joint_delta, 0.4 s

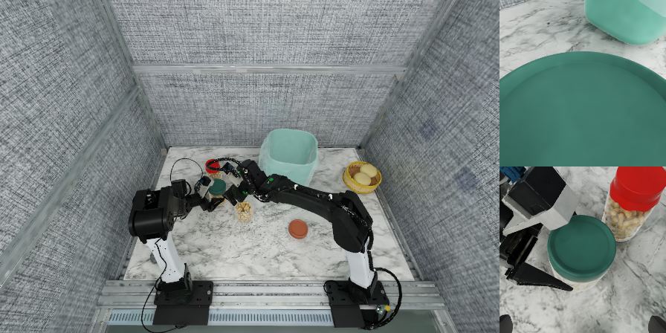R joints 51 117 95 -19 -5 -3, 351 148 170, 41 63 -66, 84 -55 0, 92. L joints 9 110 41 25 57 33, 393 227 60, 53 -76 -38, -80 -59 8, 84. Camera -121 71 876, 64 0 -77, 0 -100 0

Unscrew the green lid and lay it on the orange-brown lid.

R503530506542503500501 L507509487558532517476
